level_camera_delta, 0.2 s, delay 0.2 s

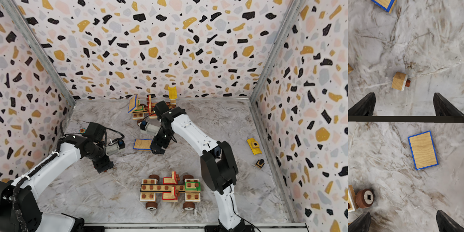R -96 772 465, -40 92 3, 31 11 94, 91. L -328 795 402, 7 97 24, 48 18 -86, 77. Camera 907, -2 77 63, 100 3 0

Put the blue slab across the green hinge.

R441554569515473511501 L500500500500500500501
